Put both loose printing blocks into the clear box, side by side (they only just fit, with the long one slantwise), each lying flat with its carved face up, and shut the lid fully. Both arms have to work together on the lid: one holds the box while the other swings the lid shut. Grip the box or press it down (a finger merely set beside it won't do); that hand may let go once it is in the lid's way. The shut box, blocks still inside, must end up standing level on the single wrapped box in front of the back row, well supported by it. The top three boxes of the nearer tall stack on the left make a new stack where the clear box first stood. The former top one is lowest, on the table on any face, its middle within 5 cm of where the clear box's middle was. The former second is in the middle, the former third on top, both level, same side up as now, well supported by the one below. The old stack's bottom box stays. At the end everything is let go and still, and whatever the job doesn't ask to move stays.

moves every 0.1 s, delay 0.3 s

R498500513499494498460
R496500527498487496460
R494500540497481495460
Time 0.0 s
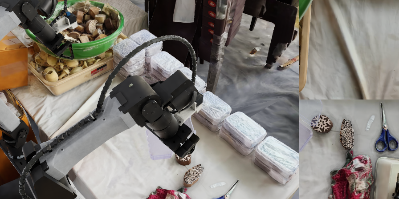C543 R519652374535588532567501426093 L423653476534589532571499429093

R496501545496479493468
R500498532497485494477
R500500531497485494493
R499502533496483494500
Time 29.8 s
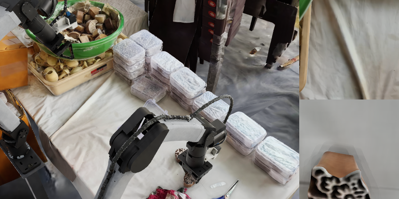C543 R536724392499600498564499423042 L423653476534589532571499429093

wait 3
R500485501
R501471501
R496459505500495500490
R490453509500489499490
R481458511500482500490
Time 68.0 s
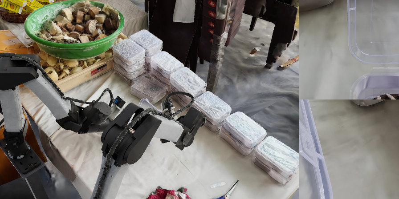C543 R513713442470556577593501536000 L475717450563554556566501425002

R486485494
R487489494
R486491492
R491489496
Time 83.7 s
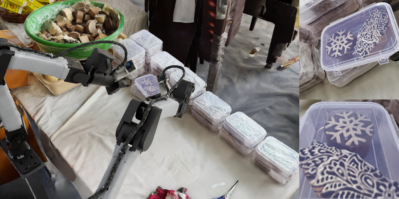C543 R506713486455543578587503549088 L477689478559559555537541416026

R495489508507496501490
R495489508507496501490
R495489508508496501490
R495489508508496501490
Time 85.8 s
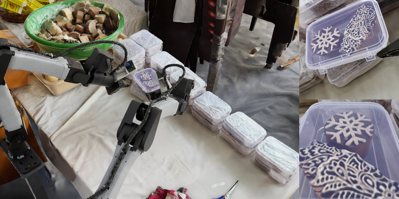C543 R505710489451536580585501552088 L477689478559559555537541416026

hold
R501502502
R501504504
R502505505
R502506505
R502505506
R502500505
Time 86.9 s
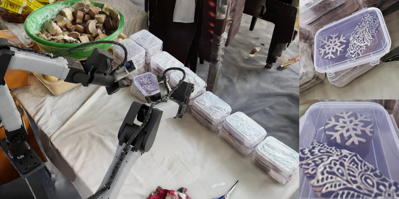C543 R505714489451537579585503552088 L477689478559559555537541416026

R501507505
R501507504
R501510504
R500500500500500500490
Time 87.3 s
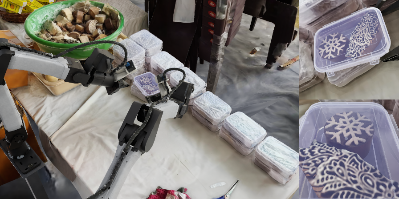C543 R505714490451536579585502552088 L477689478559559555537541416026

hold
hold
hold
R500501500500500500514 L500500500500500500495
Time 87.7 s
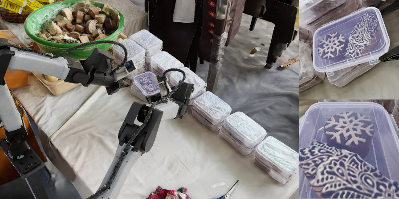C543 R505714490451536579585501552088 L477689478559559555537541416026

R500501500500500500507 L500500500500500500495
R500501500500500500505 L500500500500500500492
L500500500500500500492
L500500500500500500492
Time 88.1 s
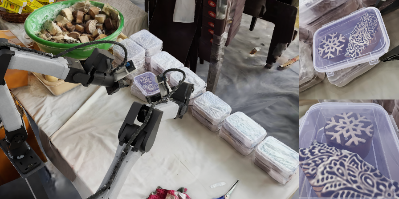C543 R505714490451536579585501552093 L477689478559559555537541416021

L500500500500500500494
L500500500500500500495
L500500500500500500495
L500500500500500500495
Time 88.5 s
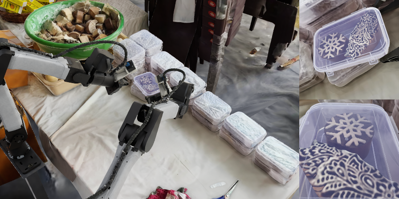C543 R505714490451536579585501552093 L477689478559559555537541416010

hold
hold
hold
hold
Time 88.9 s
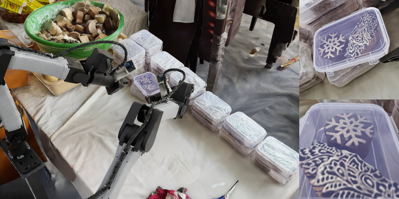C543 R505714490451536579585501552093 L477689478559559555537541416000

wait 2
R503500494
R507500488
R509498483 L500496506503502505500
R513492480 L500492512505504509500
R515477473 L500486520509506514500
R513464466504500498500 L501480526511508516500
R509458475505499497500 L500484519509507513500
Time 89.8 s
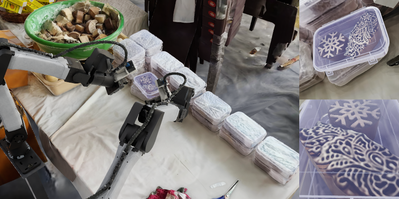C543 R505719487450537578585504553093 L476689478558561555535542416000

R507453475505499496500 L498488516509508514500
R504456472504500496500 L498490515509508516500
R501464467 L499489517508508515500
R503463464500503498500 L499486519509507514500
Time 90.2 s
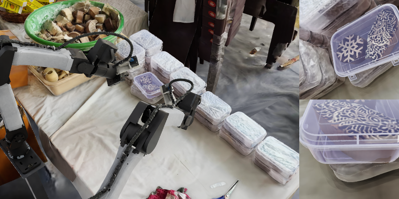C543 R510717477451537579586505551093 L477684485554563557524553419000

R506461464499505497500 L497486518509507514500
R504460461497507498500 L498487518509507515500
R504465472498506497500 L498490514507505512500
R506467472497507497500 L498490515507505512500
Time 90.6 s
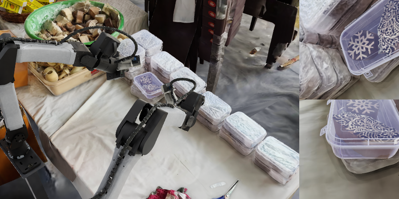C543 R511709468452538579587504550093 L477682490549565557510561421000

R506471469495508497500 L497490517507505512500
R506472461492510497500 L499487521509506513500
R506474468494509497500 L498489518507504510500
R506472468494509496500 L499490518507505511500
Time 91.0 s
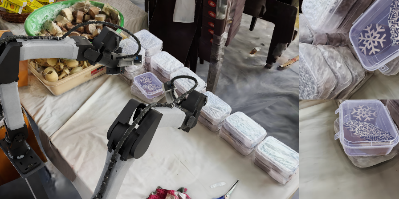C543 R511699457457540581589504545093 L476679494545568559496567426000

R505474466493509497500 L499490520508505512500
R505475459491510498500 L500488525509506513500
R505478466493509498500 L499490521507504511500
R504476466493509497500 L500492523507505511500
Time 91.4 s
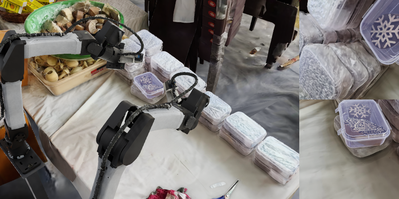C543 R513692449464543582592504539093 L477677499542568560486570430000

R502477464491509498500 L501493526507505512500
R502475459490511498500 L502493532508506513500
R502478465492509498500 L501494526507504511500
R501477464492509498500 L501497525506504509500
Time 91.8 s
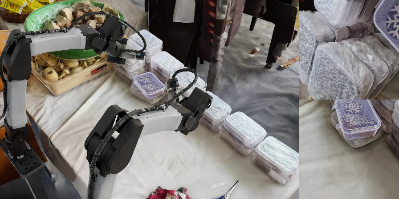C543 R515684440471548583595504531093 L477675506538568563475573436000

R500478463491510499500 L502498526505504508500
R502475459490511499500 L505498531505504508500
R501476466492509498500 L504498526504503506500
R501472466492509498500 L504500524504503506500
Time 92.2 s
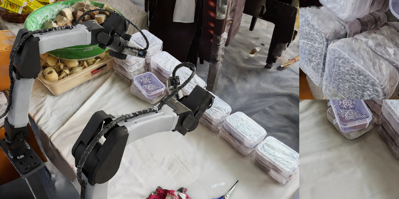C543 R516677431479553582597504523093 L478675514534568565465574442000

R501470465492509497500 L505501524503503506500
R502466460491511497500 L507500529504503506500
R500470466492509497500 L504501524503502505500
R498470465492509497500 L501502520502502505500
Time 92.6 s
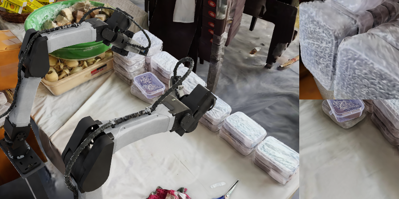C543 R517670421486558580599505514093 L480675523532567567458573446000

R498474465491509498500 L501501516501502504500
R499475464491509499500 L503499516502502503500
R498476466492508498500 L502500515502501503500
R495482473494506499500 L501501511
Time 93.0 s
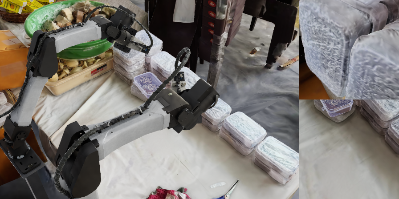C543 R519661413494562578600503505093 L481676530530567568454573449000

R493485476494505499500 L501500507
R494486479495505499500 L499500504
R496485480495505498500 L499499503
R496485482496504497500 L499498503
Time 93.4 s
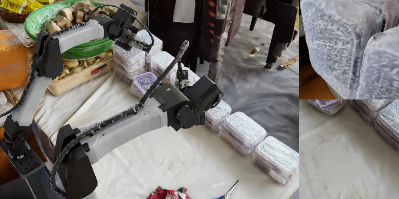C543 R521656406500566575600503498093 L482676534530566569452573451000

R496486483496504497500 L499498503
R495487483496503497500 L499499503
R496486483497504497500
R496486484497503497500
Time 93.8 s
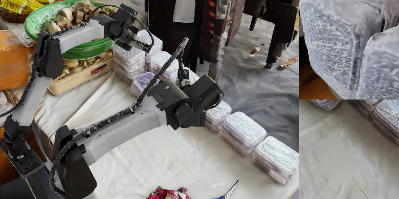C543 R521653402502569573600503494093 L482676535529566569451572451000

R495488486497503497500
R495490489498502497500
R495492490498502498500
R495493491498502498500
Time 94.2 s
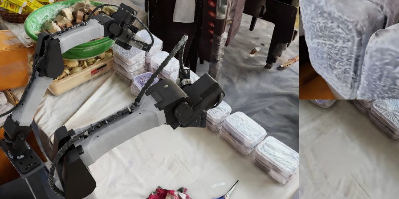C543 R521651400504570572600503492093 L482677535529566569451572451000

R495493491498501497500
R496492492498501497500
R496492493499501497500
R498494495
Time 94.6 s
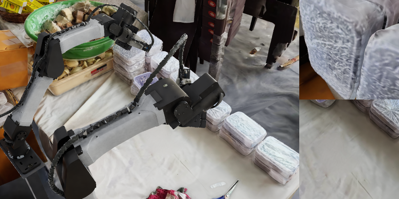C543 R521651399504570571600503492093 L482677535529566569451572451000

R499499498
hold
R501502501
R501502501
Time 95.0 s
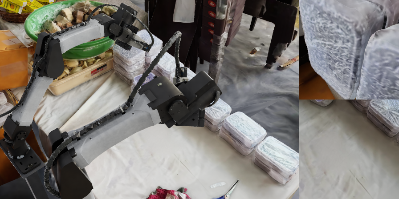C543 R520649397507571571600500491093 L482677535529566569451572451000

R501502501
R501502501
R501502501
R501502501
R501502501
R501502501
R501502501
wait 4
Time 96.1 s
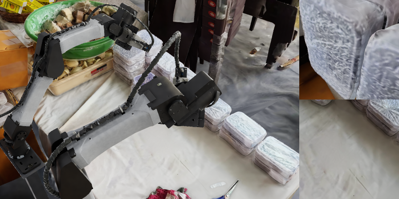C543 R520649397507571570600500490093 L482677535529566569451572451000

hold
L500498502500499500500
L499496504500497500500
L501499505500497500500
L502508505498497501500
L501515503497498502500
L502518503497498502500
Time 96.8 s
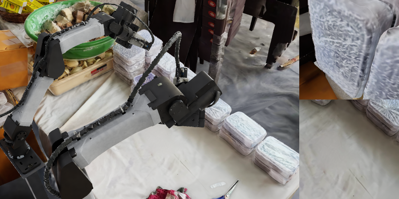C543 R520649397507571570600500490093 L483673536530564571453574453000

L501517502497498502500
L502513503498498501500
L502512503
L502512502
